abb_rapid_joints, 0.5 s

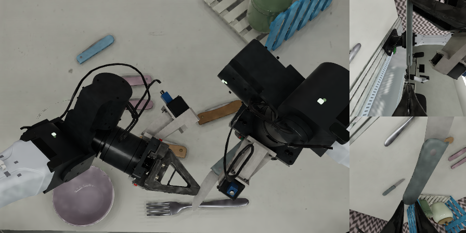R joints 45 80 77 -76 5 -102, 199 -124 185, 19 8 -98, 52 84 17, 19. L joints -43 80 39 4 69 -51, 114 -20 177, -43 -88 -21, -14 -16 98, 1. Camera -2 -3 853, 32 1 -95, 1 -100 -1
T_ROB_R: MoveAbsJ [44.8,80.3,76.9,-75.6,5.0,-101.8], vmax, fine, tool0;
T_ROB_R: g_MoveTo 18.7;
T_ROB_L: MoveAbsJ [-43.1,80.1,38.9,3.8,68.8,-51.1], vmax, fine, tool0;
T_ROB_L: g_MoveTo 1.2;

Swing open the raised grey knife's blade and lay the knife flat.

T_ROB_R: MoveAbsJ [46.2,81.3,78.4,-76.7,3.9,-107.6], vmax, fine, tool0;
T_ROB_R: g_MoveTo 0.0;
T_ROB_L: MoveAbsJ [-42.7,83.4,45.2,-12.9,71.8,-37.7], vmax, fine, tool0;
T_ROB_L: g_MoveTo 0.0;
